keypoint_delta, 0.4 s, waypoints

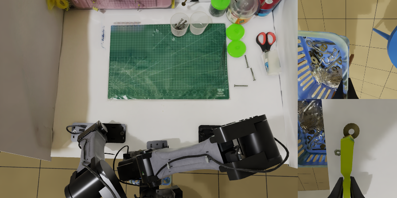R -11 828 -51, 9 99 10, -8 -9 99, 13. L -52 913 -167, 1 95 31, -2 31 -95, 3. Camera 844, -6 98 17, 100 6 0

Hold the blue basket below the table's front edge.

R502498479499498505502502479 L500500500500498505500501496
